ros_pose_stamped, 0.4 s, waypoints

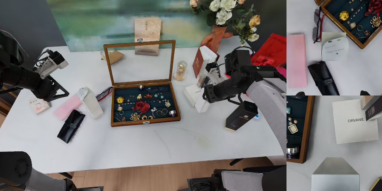R 322 -292 191, 41 7 -91, 17 -99 -1, 32. L 335 287 284, 33 -36 -87, -71 -70 1, 63. Camera -13 0 696, 58 -3 -82, -7 -100 -2
right_pose: {position: {x: 0.3217, y: -0.2923, z: 0.1907}, orientation: {x: -0.974, y: -0.082, z: -0.211, w: 0.020}}
right_gripper: {position: 0.0324}
left_pose: {position: {x: 0.3349, y: 0.2869, z: 0.2839}, orientation: {x: 0.894, y: -0.371, z: 0.230, w: 0.104}}
left_gripper: {position: 0.0628}

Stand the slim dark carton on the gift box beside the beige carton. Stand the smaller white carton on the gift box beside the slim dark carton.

right_pose: {position: {x: 0.3666, y: -0.3564, z: 0.2002}, orientation: {x: -0.959, y: -0.128, z: -0.248, w: 0.039}}
right_gripper: {position: 0.0135}
left_pose: {position: {x: 0.3350, y: 0.2867, z: 0.2840}, orientation: {x: 0.893, y: -0.371, z: 0.230, w: 0.104}}
left_gripper: {position: 0.0639}
